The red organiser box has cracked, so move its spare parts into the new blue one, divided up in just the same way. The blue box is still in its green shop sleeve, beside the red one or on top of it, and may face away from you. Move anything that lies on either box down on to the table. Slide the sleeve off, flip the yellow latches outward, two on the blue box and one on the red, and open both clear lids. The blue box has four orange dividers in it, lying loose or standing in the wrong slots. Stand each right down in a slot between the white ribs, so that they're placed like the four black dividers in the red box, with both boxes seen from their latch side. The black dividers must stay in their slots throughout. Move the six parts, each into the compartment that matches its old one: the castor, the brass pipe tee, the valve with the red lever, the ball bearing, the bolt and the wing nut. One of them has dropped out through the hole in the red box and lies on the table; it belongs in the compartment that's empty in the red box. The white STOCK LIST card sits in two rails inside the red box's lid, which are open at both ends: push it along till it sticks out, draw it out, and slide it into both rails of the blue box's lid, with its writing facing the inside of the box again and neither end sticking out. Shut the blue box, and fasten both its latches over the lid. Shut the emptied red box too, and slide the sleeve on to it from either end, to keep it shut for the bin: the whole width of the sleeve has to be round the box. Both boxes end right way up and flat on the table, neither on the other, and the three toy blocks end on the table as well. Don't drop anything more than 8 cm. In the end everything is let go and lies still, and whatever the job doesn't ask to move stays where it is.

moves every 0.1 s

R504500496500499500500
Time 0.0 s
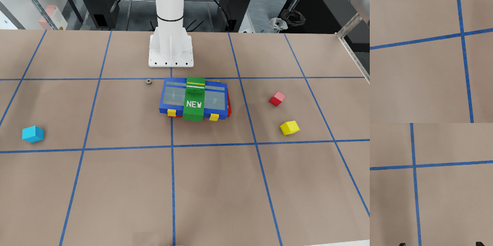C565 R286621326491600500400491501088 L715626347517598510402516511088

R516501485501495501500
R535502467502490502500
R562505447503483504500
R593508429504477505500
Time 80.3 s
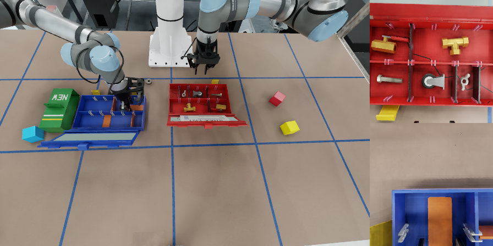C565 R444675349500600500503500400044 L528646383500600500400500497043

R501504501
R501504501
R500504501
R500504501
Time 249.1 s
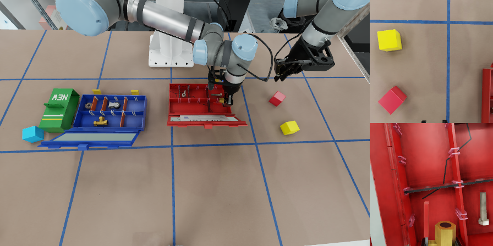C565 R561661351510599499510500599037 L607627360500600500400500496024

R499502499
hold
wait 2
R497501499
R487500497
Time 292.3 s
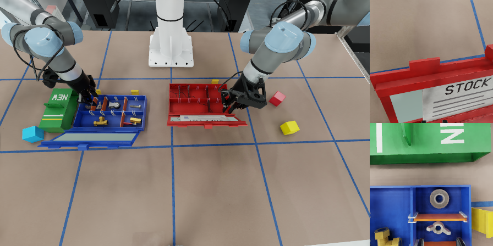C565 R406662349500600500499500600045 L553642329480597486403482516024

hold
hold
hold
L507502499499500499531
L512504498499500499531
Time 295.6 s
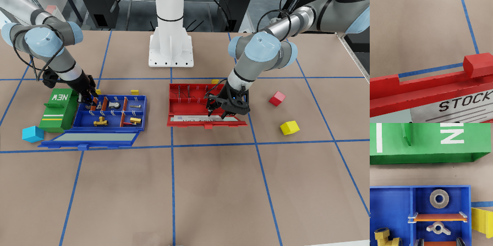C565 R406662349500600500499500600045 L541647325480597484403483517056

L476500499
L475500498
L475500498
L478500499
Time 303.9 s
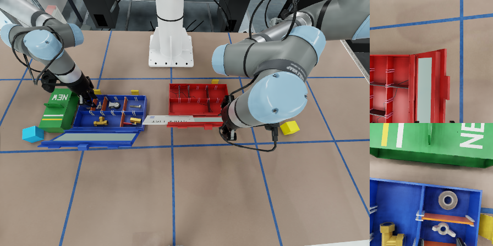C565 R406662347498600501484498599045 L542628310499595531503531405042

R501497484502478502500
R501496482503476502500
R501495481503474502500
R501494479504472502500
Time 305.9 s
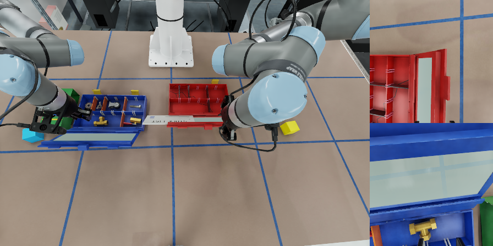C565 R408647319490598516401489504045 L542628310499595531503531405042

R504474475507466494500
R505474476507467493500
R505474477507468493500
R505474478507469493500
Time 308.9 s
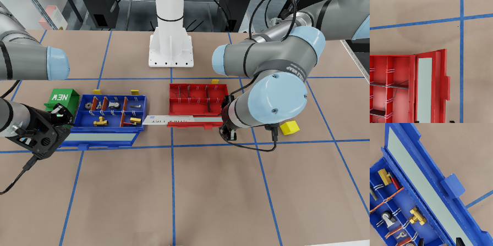C565 R412627298495596527448520417045 L542628310499595531503531405042

R506505474505463486500
R506505473505463486500
R506504474504464486500
R505503477504467487500
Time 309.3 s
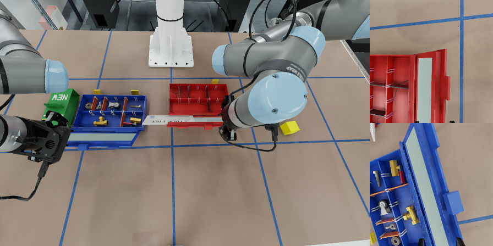C565 R414628292497595530478528407045 L542628310499595531503531405042

R504502481503472489500
R503502486502479491500
R502501491501486494500
R501501494500492496500
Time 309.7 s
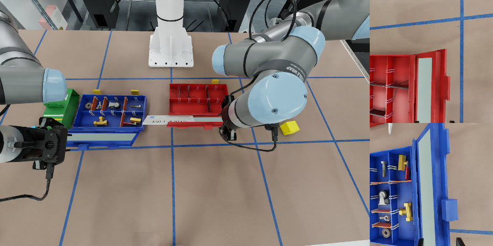C565 R414628288499595531499531405045 L542628310499595531503531405042

R501501497500496498500
hold
hold
hold
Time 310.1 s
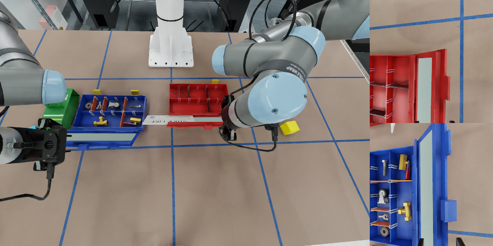C565 R414628287500595531502531405045 L542628310499595531503531405042

hold
R499504501 L499506500
R497507503 L499512500
R497508503 L499513500
R496514506 L499518502
R497518508 L500521504
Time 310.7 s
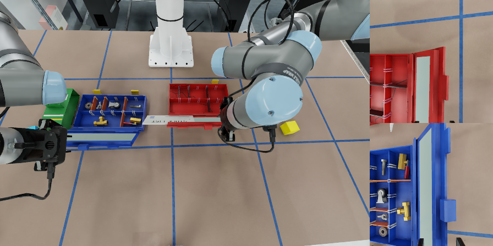C565 R414630287500595531502531405045 L541631310499595531503531405042

R498521509 L501523506
R499523509 L501525507
R499525509 L501525508
R499525509 L501526509
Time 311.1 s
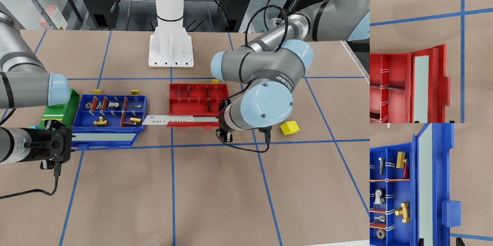C565 R414634289500595531502531405045 L541636312499595531503531405042

R499518513 L501518512
R499510517 L501510516
R499503519 L501503518
R499496521 L500496519
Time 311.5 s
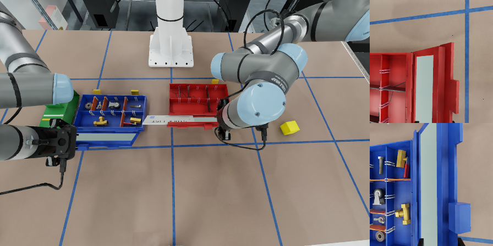C565 R414637292500595531502531405045 L541639315499595531503531405043

R499493521499500501500 L500492520
R499490522498500501500 L500489521499500500500
R499489523 L499487521
R499492518 L500490517
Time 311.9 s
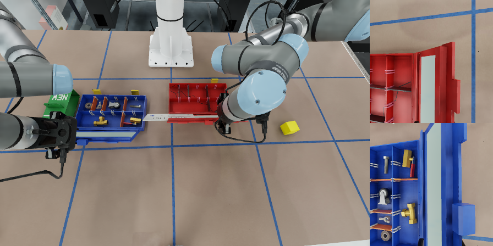C565 R414635296499596529502529404045 L541636319499595530503530405043

R499492519496500500500 L500490518497500500500
R498492519495500500500 L500491518495500499500
R498491521493500500500 L500490520494500499500
R499490522492500500500 L500490521493500499500
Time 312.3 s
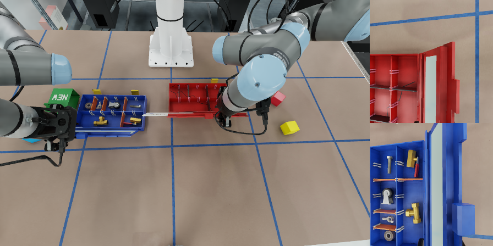C565 R414632301499597526502526403045 L541634323499596527503527404043

R499490523492500500500 L500490522492500500500
R499490523492500500500 L500490523492500500500
R499490524492500500500 L500490523492500500500
R499491524492500500500 L500490523492500500500
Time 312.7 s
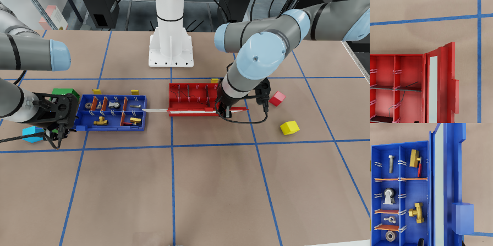C565 R414630306500598519502519402045 L541631328499598520503520402043

R499493519494500500500 L500492518494500500500
R499494519494501500500 L499493518493500500500
R499495520494501500500 L499494519493500500500
R499495522493500500500 L499494521493500500500
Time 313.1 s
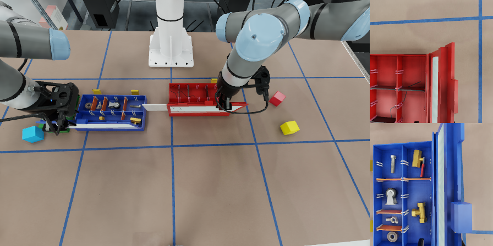C565 R413628310500599513502513401045 L541629332499599514503514401043

R499495523492500500500 L499494522492500500500
R499496519494500500500 L500495518494500500500
R499497519494500500500 L500496519494500500500
R500498518494500500500 L500497519493500500500
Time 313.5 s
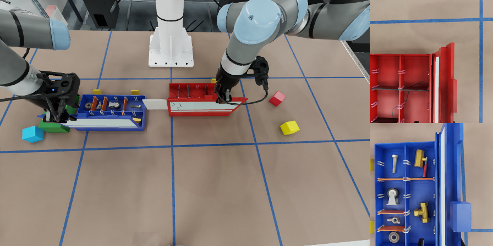C565 R413627315500600508502508400045 L541628337499600509503509400043

R500498520494500500500 L500497521493500500500
R500498521493500500500 L499498523492500499500
R500498520494500500500 L499498522493500499500
R499499515495500500500 L500499511494500500484
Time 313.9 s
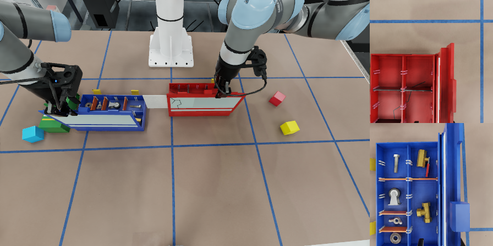C565 R413626319500600502502502400045 L541627342500600503503503400043

R499499511497500500500 L500501500496500500484
R499500507 L500502493498500500484
R500498500 L501502492
R500496495 L501502493500500500492
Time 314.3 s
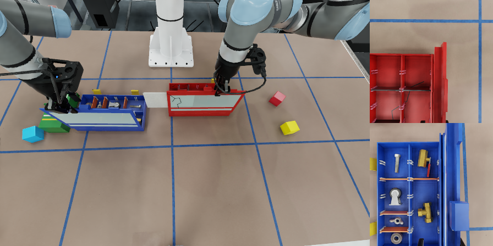C565 R413626320500600500502500400045 L540627342500600500503500400027

R500496494 L501501495
R499492494500500500480 L501500497500500500474
R499490496500501500480 L500500498500500500474
R499488497500501500480 L500499499500500500474
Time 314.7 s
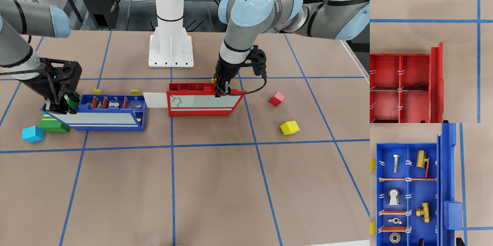C565 R413624319500600500502500400039 L541627341500600500503500400022

R499487498
R500486499500500500492 L500499499500500500484
R500487500 L501499500500500500487
R500489500 L500499500500500500486
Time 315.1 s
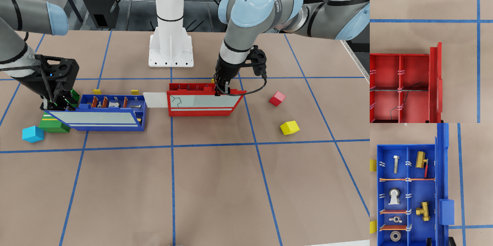C565 R413621318500600500502500400025 L541627341500600500503500400014

R500490500 L500499500500500500486
R500491500
R500492500
R500492500
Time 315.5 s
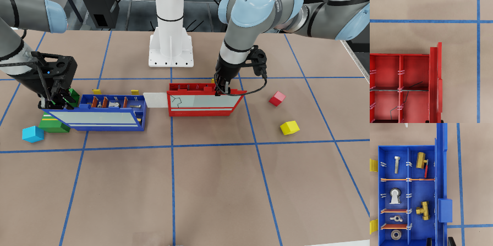C565 R413619318500600500502500400024 L541627341500600500503500400014

R500493500
R500493500
R500494500
R500494500
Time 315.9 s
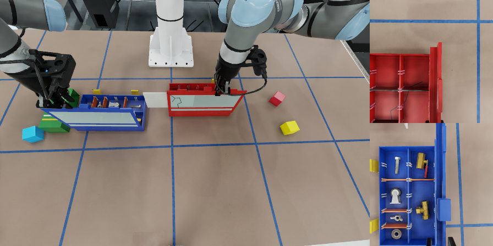C565 R413618318500600500502500400024 L541627341500600500503500400014

R500494501
R500495501
R499495501
R499495501
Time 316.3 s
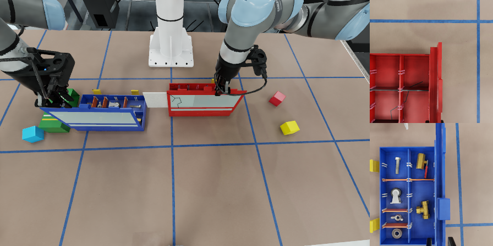C565 R413617318500600500502500400024 L541627341500600500503500400014

R499495500
R500495500
R500495500
R500495500
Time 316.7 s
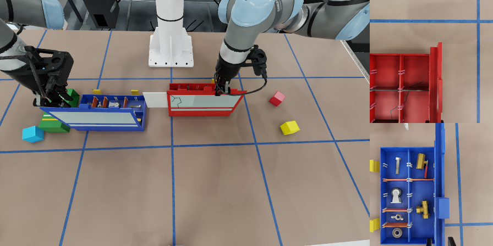C565 R413616318500600500502500400024 L541627341500600500503500400014

R500495500
R500496501
R500497501
hold
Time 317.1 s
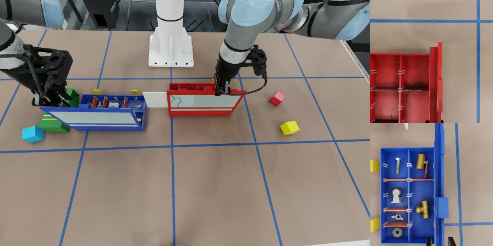C565 R413615318500600500502500400024 L541627341500600500503500400014

hold
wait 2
R521499502
R570497507500500501500
R617492517501499502500
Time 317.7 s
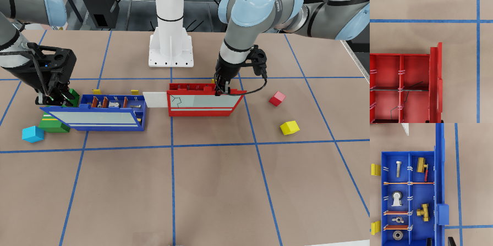C565 R419614318500600500502500400024 L541627341500600500503500400014

R607494517
R605491521
R571494516
R546496512
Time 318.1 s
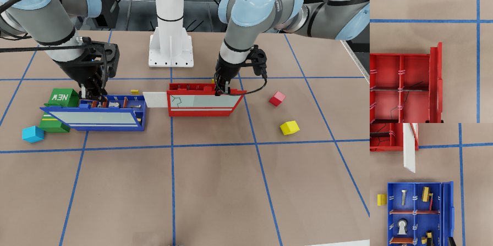C565 R443612322499600501503501400024 L541627341500600500503500400014

R525499507
R513500504
R506501502
R503502501
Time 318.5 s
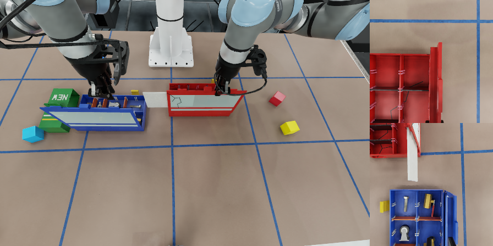C565 R448611324499600501503501400024 L541627341500600500503500400014

R501502500
hold
hold
hold
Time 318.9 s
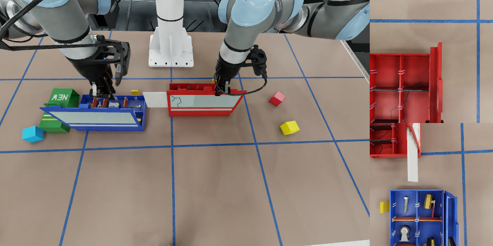C565 R448612324498600501503501400024 L541627341500600500503500400014

R522508506
R572526524
R622541548499500499500
R612537545
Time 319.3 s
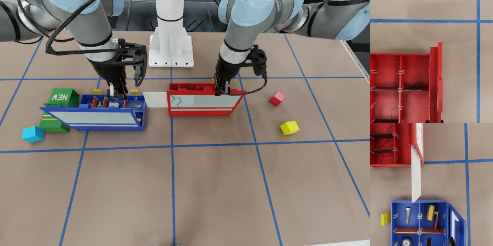C565 R462617328498600501503501400024 L541627341500600500503500400014

R610534550
R576522537
R549513525
R527507515
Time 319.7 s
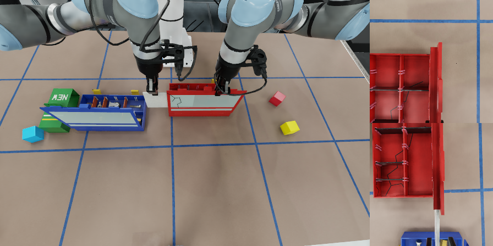C565 R482623338499600500503500400024 L541627341500600500503500400014

R514503507
R506501503
R503500501
hold
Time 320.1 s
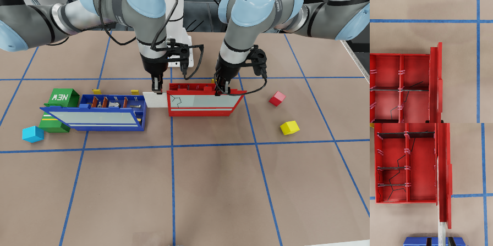C565 R485624339499600500503500400024 L541627341500600500503500400014

R498499499
R497499499
R497499499
R497499499
R497499499
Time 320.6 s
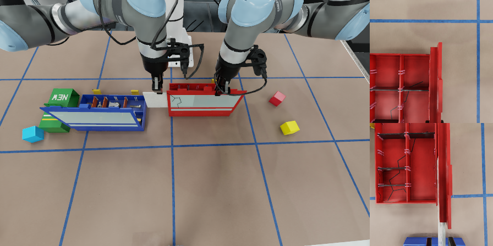C565 R485624339499600500503500400024 L541627341500600500503500400014

R498500499
hold
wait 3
R502503498502500499500
R503506496503499499500
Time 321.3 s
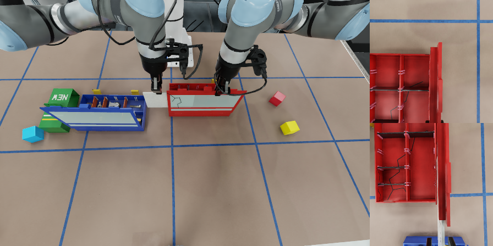C565 R485624339499600501503501400024 L541627341500600500503500400014

R503506495503499499500
R503508496
R503508497
R503508498
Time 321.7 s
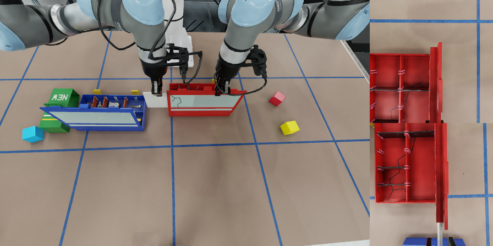C565 R485626338500600503503503400024 L541627341500600500503500400014

R502509499
R501509500
R501510501
R501509501
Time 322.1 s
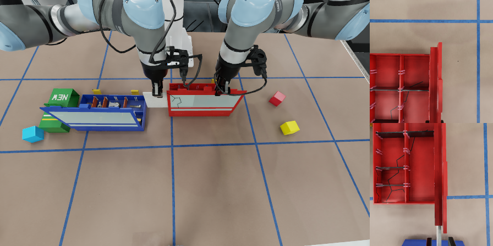C565 R485628338500600503504503400024 L541627341500600500503500400014

R501509501
R501508501
R501507501
R501507501
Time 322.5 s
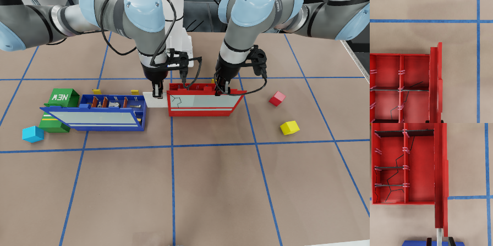C565 R485629338500600503504503400024 L541627341500600500503500400014

R500506501
R500506501
R500506501
R501506501
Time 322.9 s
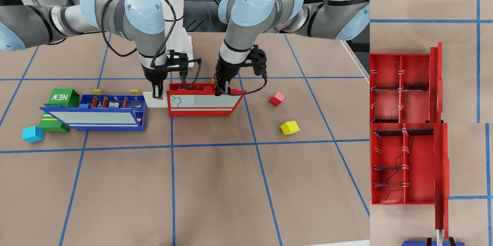C565 R485630338500600503504503400024 L541627341500600500503500400014

R501505501
R501505501
R501505501
R501505501
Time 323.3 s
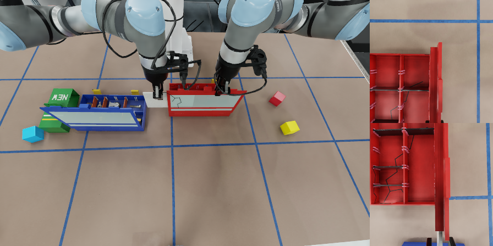C565 R485631338500600503504503400024 L541627341500600500503500400014

R501505501
R501504501
R500503501
R500502501
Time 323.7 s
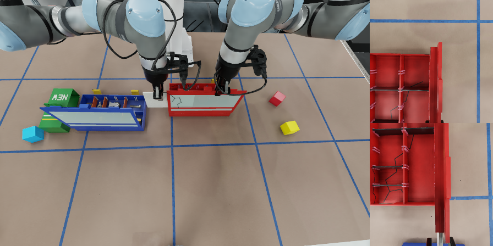C565 R485632338500600503504503400024 L541627341500600500503500400014

R500502501
R501501501500500500476
R501500501500500500476
R501499500500500500476
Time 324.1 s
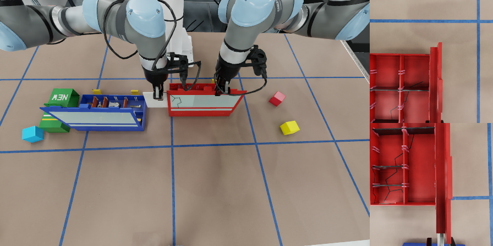C565 R485632338500600503504503400018 L541627341500600500503500400014

hold
R500499500500500500490
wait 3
R498499500
R496499500
R494499499
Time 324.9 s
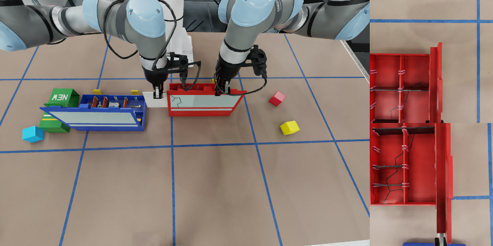C565 R485632338500600503504503400005 L541627341500600500503500400014

R493499499
R487499499
R483499498
R479499498
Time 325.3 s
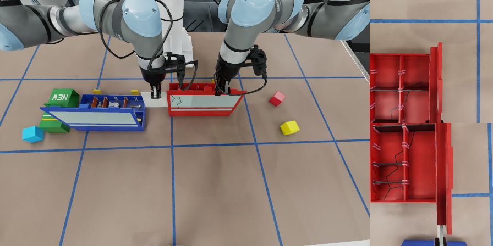C565 R483632338500600503504503400005 L541627341500600500503500400014

R477499498
R475500498
R474500499
R479500499
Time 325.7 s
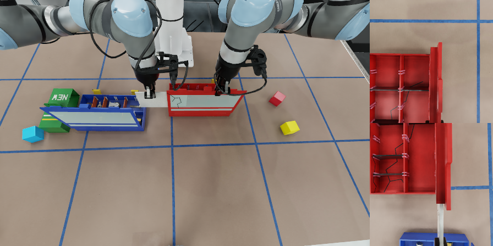C565 R477632338500600503504503400005 L541627341500600500503500400014

R479500499
R479499499
R478499498
R476499498
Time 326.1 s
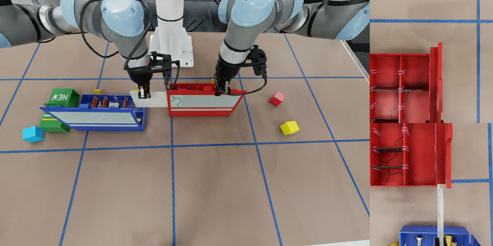C565 R472632338500600503504503400005 L541627341500600500503500400014

R476500498
R477500498
R479500499
R482499499
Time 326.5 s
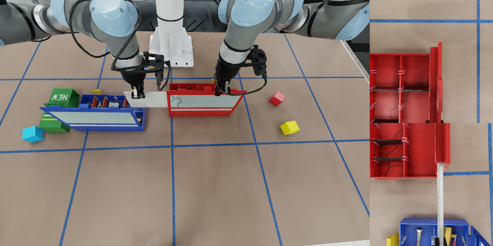C565 R467632338500600503504503400005 L541627341500600500503500400014

R483499499
R485499499
R486499499
R487499499
